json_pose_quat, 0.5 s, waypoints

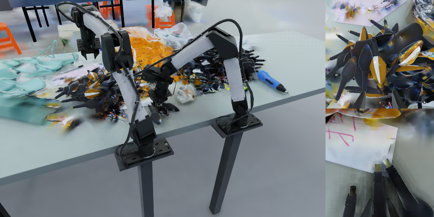R 270 76 29, 35 7 -93, 15 -99 -2, 17. L 481 333 237, 46 0 -89, -5 -100 -3, 34. Camera -594 414 678, 74 -32 -59, -39 -92 1
{"right": {"position": [0.270, 0.076, 0.029], "rotation": [0.021, -0.981, -0.071, -0.180], "gripper": 0.017}, "left": {"position": [0.481, 0.333, 0.237], "rotation": [0.008, -0.971, 0.027, -0.236], "gripper": 0.034}}

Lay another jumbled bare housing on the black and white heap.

{"right": {"position": [0.265, 0.070, 0.022], "rotation": [0.008, -0.984, -0.074, -0.163], "gripper": 0.028}, "left": {"rotation": [0.009, -0.972, 0.027, -0.235]}}
